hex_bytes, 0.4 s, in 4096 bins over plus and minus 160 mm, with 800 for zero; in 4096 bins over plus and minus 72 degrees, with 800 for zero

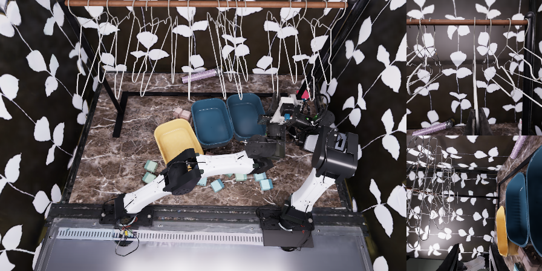R 273 754 538, -90 -3 43, -2 100 2, 35. L 229 580 471, 6 -33 94, 100 2 -6, 4. Camera 961, 0 87 49, 100 0 0

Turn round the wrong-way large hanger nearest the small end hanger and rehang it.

8008008008008008009F280280A7F57FC8067F8FFF
